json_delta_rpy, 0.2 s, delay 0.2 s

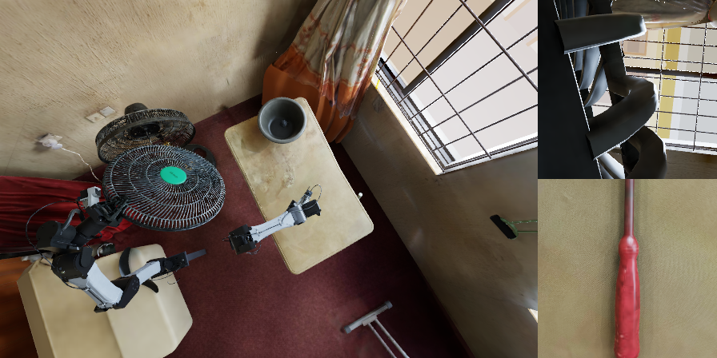R 48 -533 127, 16 -19 -97, -77 -64 0, 55. L 250 54 555, 45 -88 -14, 9 -11 99, 17. Camera 14 -366 1270, 20 -7 -98, -33 -94 0

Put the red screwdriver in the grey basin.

{"right": {"position": {"x": 1.7, "y": -3.3, "z": -35.4}, "rotation": {"roll": 0.3, "pitch": 0.1, "yaw": -0.7}}, "left": {"grip": 0.00}}
